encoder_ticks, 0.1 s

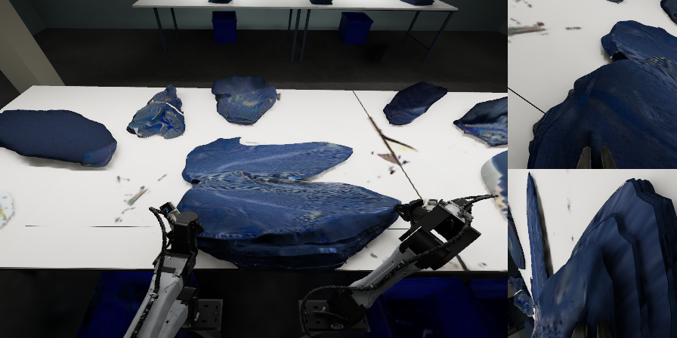R joints -57 127 94 -42 -50 15, 361 -551 87, 74 28 -62, -55 -29 -78, 9. L joints -7 38 20 -16 -25 -33, 260 269 152, 80 32 -50, 49 -83 26, 9. Camera -118 34 850, 66 -1 -75, 1 -100 1
1396,3490,3122,1566,1477,2220,9,1966,2484,2280,1871,1769,1671,9

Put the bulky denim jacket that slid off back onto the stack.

1391,3534,3152,1529,1438,2219,0,1961,2508,2270,1843,1797,1714,0
